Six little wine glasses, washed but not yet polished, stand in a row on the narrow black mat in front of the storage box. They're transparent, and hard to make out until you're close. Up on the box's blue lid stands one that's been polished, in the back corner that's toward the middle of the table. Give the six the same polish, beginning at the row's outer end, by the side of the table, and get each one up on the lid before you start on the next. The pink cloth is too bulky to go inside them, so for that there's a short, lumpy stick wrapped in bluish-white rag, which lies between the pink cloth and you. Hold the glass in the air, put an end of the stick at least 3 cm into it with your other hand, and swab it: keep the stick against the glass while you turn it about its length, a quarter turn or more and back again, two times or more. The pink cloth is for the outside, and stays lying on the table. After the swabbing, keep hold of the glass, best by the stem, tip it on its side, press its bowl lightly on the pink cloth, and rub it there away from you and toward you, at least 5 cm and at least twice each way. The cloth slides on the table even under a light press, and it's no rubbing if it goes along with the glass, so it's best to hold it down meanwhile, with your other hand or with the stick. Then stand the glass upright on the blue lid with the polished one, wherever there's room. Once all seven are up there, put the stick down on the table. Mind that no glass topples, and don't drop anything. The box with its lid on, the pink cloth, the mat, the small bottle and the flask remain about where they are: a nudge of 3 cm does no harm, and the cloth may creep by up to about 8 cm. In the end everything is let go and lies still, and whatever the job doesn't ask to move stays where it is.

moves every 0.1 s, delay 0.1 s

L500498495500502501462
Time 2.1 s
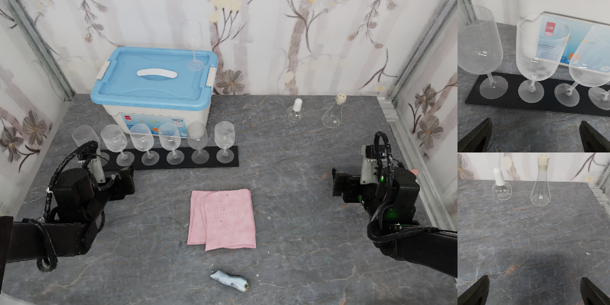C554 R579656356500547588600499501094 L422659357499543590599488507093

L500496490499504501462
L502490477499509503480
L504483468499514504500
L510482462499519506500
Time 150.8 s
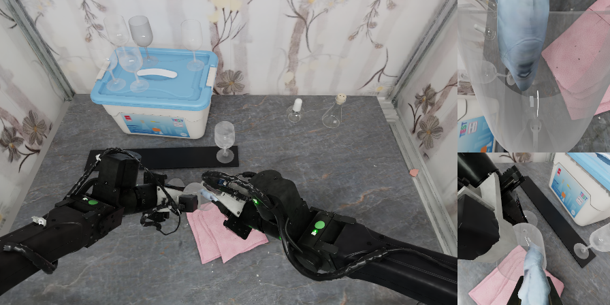C554 R492636325433552553537461584021 L473651336561563547496562422007

R517502519543475462490 L499503497
R516503518527487475490 L499504497
R515505514499509499490 L499503497
R514508512476526517490 L499503497
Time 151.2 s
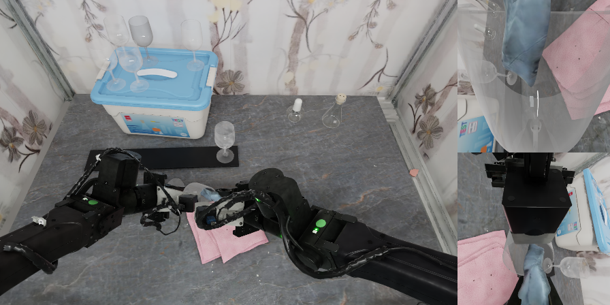C554 R492635326433552553504431572021 L473651336561563547496562422007

R513509509459538531490 L499503497
R512510507450544538490 L499503497
R511510506445547541490 L499502498
R510511504443549543490 L500502498
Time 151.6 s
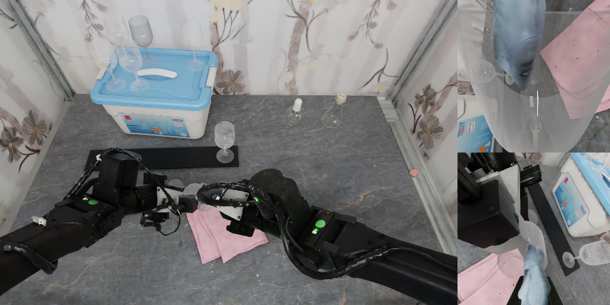C554 R491635325432552552544472585021 L473651335561564547496562421007

R508510503441549544490 L500501499
R507509503440549544490 L500502499
R506507504440549544490
R505505504440549544490
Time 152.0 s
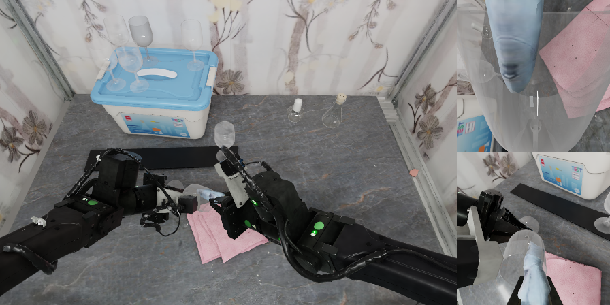C554 R490635324431552551572541556021 L472652335561564546495561421007

R506505506457537531490
R508504507473526519490 L501498502
R511506509502504495490 L501498502
R513508510525487477490 L501498502
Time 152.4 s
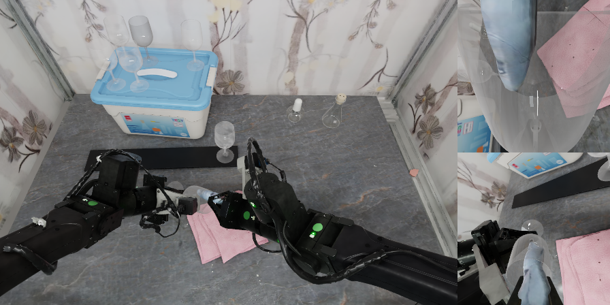C554 R490636324431552550568571519021 L472652334561565546495561421007

R515509512542475463490 L501498502
R518510514551468456490 L501498502
R519510516555465452490 L500498502
R521509517557464450490
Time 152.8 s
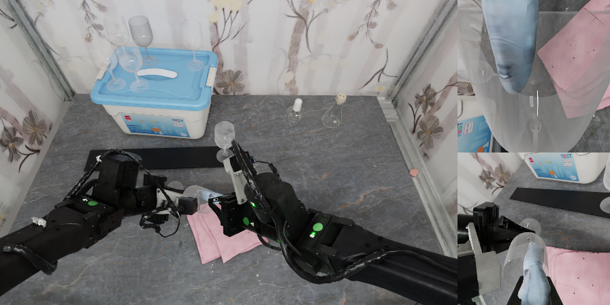C554 R490636324432552551571530563021 L473652335561564546495562422007

R521508519558464449490
R520506520559463449490
R519503520559463449490 L500502499
R518501521560463449490 L500502499
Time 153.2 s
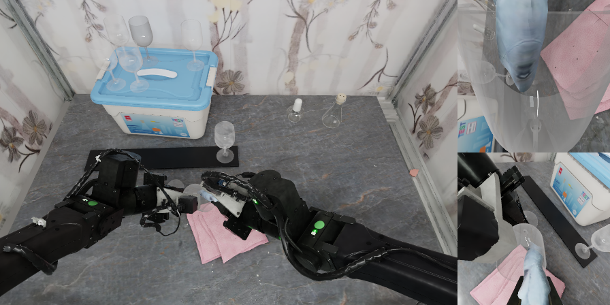C554 R491636325433552552536462585021 L473651335562563547496562422007

R518502520544476462490 L500502499
R517502519529488475490 L499502499
R516504516500510499490 L499502499
R515506513477526517490
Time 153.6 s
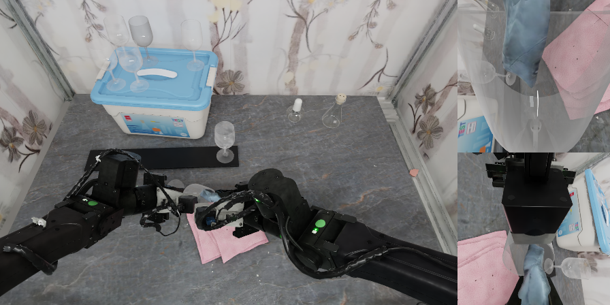C554 R492636325433552553503431572021 L473651335562563547496562422007

R514508511460539531490 L500502499
R513509508450545538490
R512510507445548541490
R511510505443549543490
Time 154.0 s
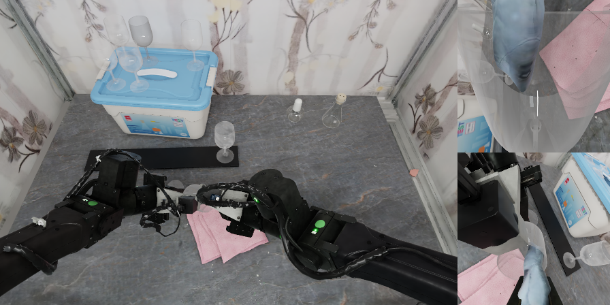C554 R491635325432552552544472585021 L473652335561564547496562421007

R509509504441550544490
R508508504441550544490
R507506505441550544490
R506504505441550544490
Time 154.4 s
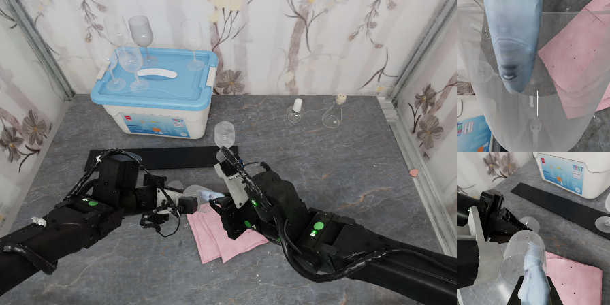C554 R490636324431552551572541556021 L472652334561565546495561421007

R499504493456534531490 L501497502
R491504481473518518490 L501497502
R494504484486508508490 L501497502
R497504490492504504490 L500496504
